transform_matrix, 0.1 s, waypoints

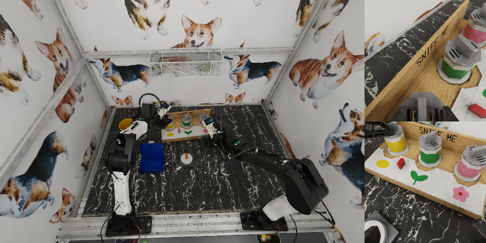R 382 -71 152, 69 42 -59, 52 -85 0, 90. L 547 133 109, 56 -64 -53, -76 -65 -1, 39. Camera -119 58 878, 64 -1 -77, -3 -100 -1
right matrix: 0.500 0.521 0.691 0.382 0.306 -0.853 0.422 -0.071 0.810 0.001 -0.587 0.152; gripper: 0.090
left matrix: 0.342 -0.758 0.556 0.547 -0.408 -0.652 -0.639 0.133 0.847 -0.008 -0.532 0.109; gripper: 0.039

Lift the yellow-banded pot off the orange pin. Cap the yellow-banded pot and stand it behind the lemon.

right matrix: 0.497 0.526 0.691 0.382 0.304 -0.851 0.429 -0.071 0.813 -0.003 -0.582 0.152; gripper: 0.091
left matrix: 0.342 -0.774 0.532 0.544 -0.423 -0.633 -0.649 0.134 0.839 -0.004 -0.544 0.102; gripper: 0.040
